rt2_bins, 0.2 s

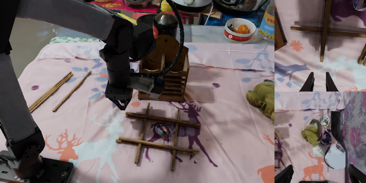R 278 -354 297, 43 0 -90, 1 -100 0, 93. L 218 130 56, 4 -4 -100, -99 -10 -3, 22. Camera -238 1 554, 71 14 -69, 19 -98 0

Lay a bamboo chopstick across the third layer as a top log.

0 128 128 128 128 128 128 0 123 168 127 126 128 177 191
